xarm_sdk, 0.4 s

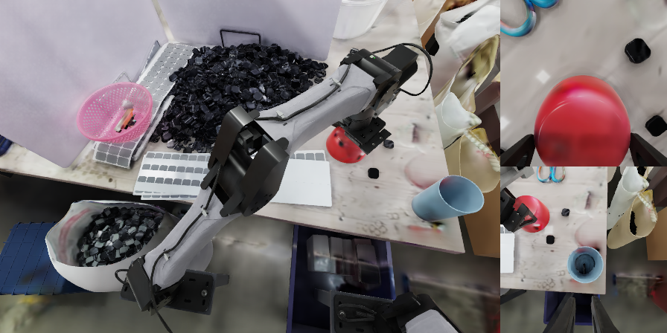R 206 -350 239, 54 0 -84, -1 -100 -1, 18. L 406 -176 60, 22 -23 -95, -71 -70 0, 92. Camera 56 5 553, 43 13 -90, 13 -99 -8
right.set_servo_cartesian([206.1, -349.9, 238.7, -179.6, -33.0, -0.9])
right.set_gripper_position(163)
left.set_servo_cartesian([405.8, -175.5, 60.5, 179.9, -18.5, -45.4])
left.set_gripper_position(847)

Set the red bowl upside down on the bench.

right.set_servo_cartesian([206.1, -349.8, 238.8, -179.6, -33.0, -0.9])
right.set_gripper_position(171)
left.set_servo_cartesian([366.3, -135.6, 121.1, 179.9, -18.7, -45.3])
left.set_gripper_position(850)
